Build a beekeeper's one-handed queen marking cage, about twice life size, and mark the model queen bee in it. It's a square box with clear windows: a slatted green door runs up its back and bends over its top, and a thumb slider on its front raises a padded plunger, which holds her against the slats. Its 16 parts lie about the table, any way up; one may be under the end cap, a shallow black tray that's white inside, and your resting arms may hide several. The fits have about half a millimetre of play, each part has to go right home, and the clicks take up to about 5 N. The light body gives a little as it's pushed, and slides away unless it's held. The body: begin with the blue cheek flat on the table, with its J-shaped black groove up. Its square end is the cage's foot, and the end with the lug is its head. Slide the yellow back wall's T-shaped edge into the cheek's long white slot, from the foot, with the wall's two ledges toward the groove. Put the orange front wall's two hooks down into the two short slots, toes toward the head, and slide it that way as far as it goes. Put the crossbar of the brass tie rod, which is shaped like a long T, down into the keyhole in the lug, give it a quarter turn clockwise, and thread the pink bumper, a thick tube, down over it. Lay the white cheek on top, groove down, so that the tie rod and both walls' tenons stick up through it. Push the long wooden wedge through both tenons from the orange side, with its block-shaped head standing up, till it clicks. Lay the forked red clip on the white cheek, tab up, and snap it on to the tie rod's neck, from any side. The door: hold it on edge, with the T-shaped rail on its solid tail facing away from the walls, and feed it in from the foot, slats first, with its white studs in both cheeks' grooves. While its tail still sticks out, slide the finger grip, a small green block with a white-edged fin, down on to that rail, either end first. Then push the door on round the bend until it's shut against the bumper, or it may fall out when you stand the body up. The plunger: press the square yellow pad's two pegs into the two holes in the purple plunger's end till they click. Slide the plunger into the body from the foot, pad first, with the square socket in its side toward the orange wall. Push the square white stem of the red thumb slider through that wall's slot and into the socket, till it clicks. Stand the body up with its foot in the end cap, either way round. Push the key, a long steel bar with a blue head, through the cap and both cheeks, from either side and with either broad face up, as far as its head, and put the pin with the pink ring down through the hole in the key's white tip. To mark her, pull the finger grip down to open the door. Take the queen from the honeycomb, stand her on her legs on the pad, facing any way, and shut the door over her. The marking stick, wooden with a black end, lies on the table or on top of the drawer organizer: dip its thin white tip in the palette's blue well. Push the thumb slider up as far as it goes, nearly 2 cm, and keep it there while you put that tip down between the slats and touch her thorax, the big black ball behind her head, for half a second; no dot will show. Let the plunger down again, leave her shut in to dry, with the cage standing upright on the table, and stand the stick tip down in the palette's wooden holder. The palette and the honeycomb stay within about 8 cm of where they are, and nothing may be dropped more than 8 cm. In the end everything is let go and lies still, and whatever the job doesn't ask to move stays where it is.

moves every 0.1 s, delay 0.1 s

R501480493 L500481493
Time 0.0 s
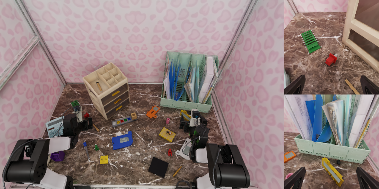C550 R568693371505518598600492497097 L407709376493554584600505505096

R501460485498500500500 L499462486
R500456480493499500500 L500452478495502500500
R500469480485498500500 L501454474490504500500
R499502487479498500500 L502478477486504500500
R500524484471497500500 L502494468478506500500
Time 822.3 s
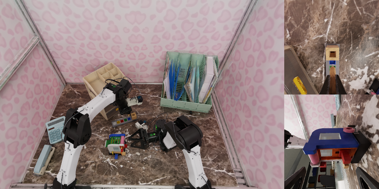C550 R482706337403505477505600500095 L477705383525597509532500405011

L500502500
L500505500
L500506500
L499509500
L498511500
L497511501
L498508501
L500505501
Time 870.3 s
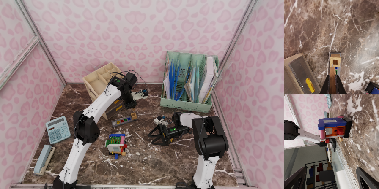C550 R509697337405521477522598499095 L485696388525596512534503406011

L500506494497501500490
L500504496
L500503497
hold
hold
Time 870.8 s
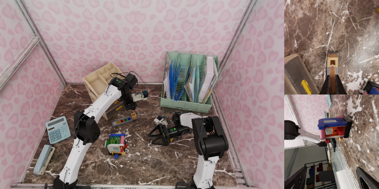C550 R509697337405521477522598500095 L485698386524597509533500406011

L500497501
L501496501
L501495502
L501495501
L501494501
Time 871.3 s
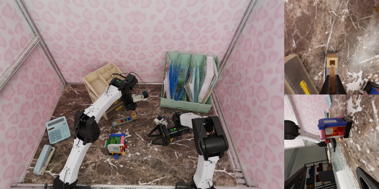C550 R509697337405521477522598500095 L485699386524597508533500406011

L500495501
L500495500
L500495500
L500495500
L500495500
L500496500
L500497500
hold
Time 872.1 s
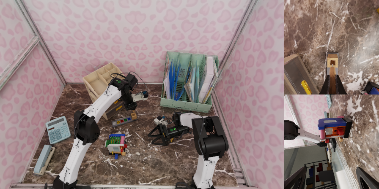C550 R509697337405521477522598500095 L485698386525596509533500406011

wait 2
L499502500500503501490
L498505500500506501490
L498507500499508501490
L498507500499506501490
L498507500498504500490
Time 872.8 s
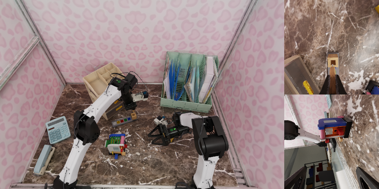C550 R509697337405521477522598500095 L485697386525596510529502404011

L498511499497502501490
L498512499497501501490
L499512499497501501490
L499511499
L499511500
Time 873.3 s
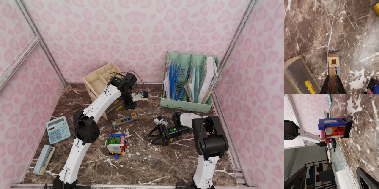C550 R509697337405521477522598500095 L485697386526596509526502404011

L499511500
L500509500
L500505499
L500502499
hold
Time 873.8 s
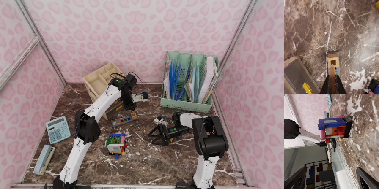C550 R509697337405521477522598500095 L484699386525597507526500403011

hold
L500504500
L500508499
L501510499
L502506501
L503498504504499498490
L502496504504499498490
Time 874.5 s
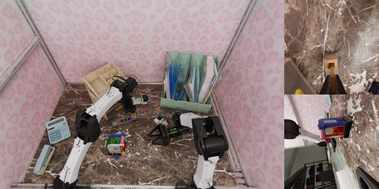C550 R509697337405521477522598500095 L484706385523597503526497403011

L502495503505499498490
L501493502504499498490
L501489501504499498490
L501484502504499498490
L500483501504499499490
